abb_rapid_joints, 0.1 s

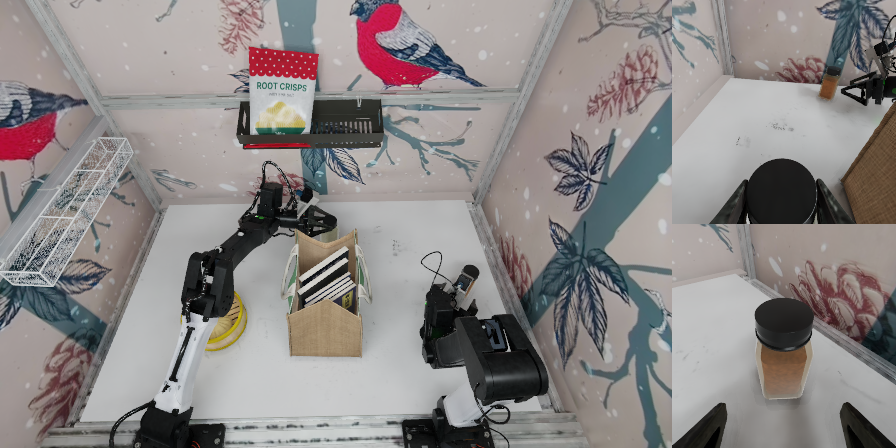R joints 3 90 13 54 40 15, 325 -396 63, 73 -60 -33, -63 -77 2, 79. L joints -20 152 129 -5 70 23, 539 -41 134, -1 -98 -18, -100 0 7, 45. Camera -121 -58 912, 64 -1 -77, -2 -100 -1
T_ROB_R: MoveAbsJ [3.1,90.2,12.7,53.8,40.2,15.0], vmax, fine, tool0;
T_ROB_R: g_MoveTo 78.8;
T_ROB_L: MoveAbsJ [-19.6,152.0,129.4,-5.3,69.8,22.9], vmax, fine, tool0;
T_ROB_L: g_MoveTo 44.7;

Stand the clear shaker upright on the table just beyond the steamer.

T_ROB_R: MoveAbsJ [3.1,90.2,12.7,53.9,40.2,15.0], vmax, fine, tool0;
T_ROB_R: g_MoveTo 78.5;
T_ROB_L: MoveAbsJ [-19.7,150.4,129.2,-3.3,69.8,22.7], vmax, fine, tool0;
T_ROB_L: g_MoveTo 33.7;
